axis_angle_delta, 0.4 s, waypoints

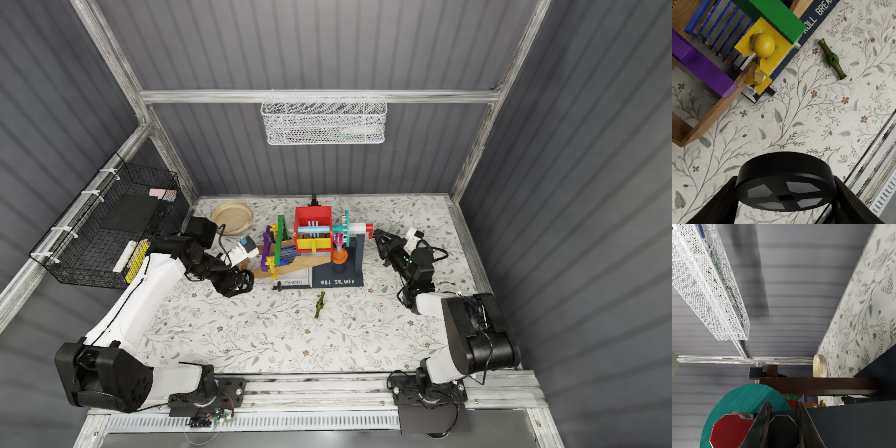R 396 -189 200, 86 50 0, 0 0 -100, 16. L 246 209 185, 13 -43 -90, -76 -62 19, 61. Camera -119 -55 894, 63 0 -78, -1 -100 -1

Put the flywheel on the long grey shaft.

right position: -0.2 0.3 0.0; rotation: 0.20 -0.08 0.98 1.2; gripper: 0.0
left position: 5.6 -3.5 5.5; rotation: -0.58 -0.60 -0.54 24.4; gripper: 2.1
